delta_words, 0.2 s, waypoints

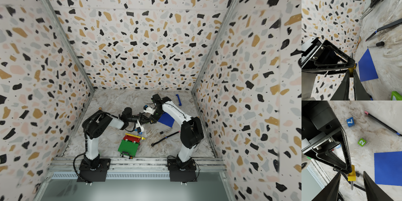R 42 740 416, -31 95 -4, 52 20 83, 51. L 18 744 419, 100 8 -5, -9 98 -17, 11. Camera 872, 3 76 64, 100 -4 0

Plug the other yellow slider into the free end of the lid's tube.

R tipaway 0 close 4 L close 11
